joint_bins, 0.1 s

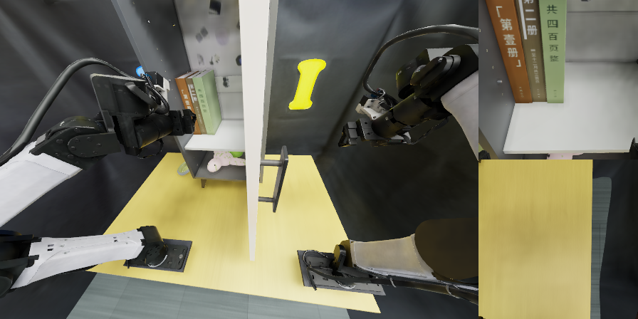R joints -13 77 99 -84 -6 -12, 278 -355 439, 49 0 -87, 1 -100 1, 92. L joints -40 57 74 -36 -36 -11, 287 202 532, 97 -4 -25, -4 -100 1, 85. Camera -98 -32 707, 73 11 -67, 9 -99 -6

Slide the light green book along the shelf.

128 128 128 128 128 128 255 121 136 127 145 113 132 182
